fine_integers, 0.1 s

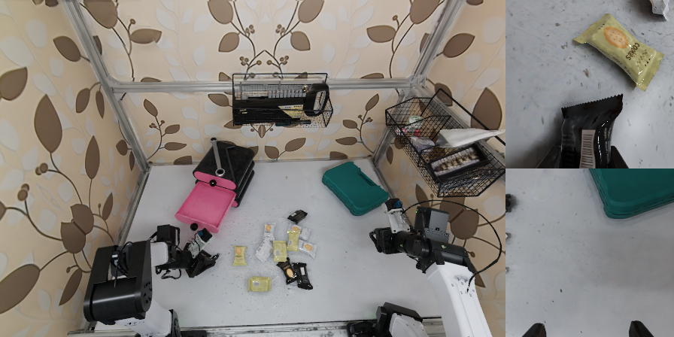R 235 -339 180, 64 5 -76, 8 -100 0, 55. L 242 218 25, 24 -68 -69, -81 -53 24, 28. Camera -127 76 870, 69 -2 -72, -4 -100 0
23466,-33912,18026,-29209,-1190,-10692,5479,24156,21763,2514,22269,-10618,7444,2833

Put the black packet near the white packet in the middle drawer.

23477,-33886,18046,-29192,-1199,-10697,5540,24081,21794,2704,22281,-10560,7322,2474
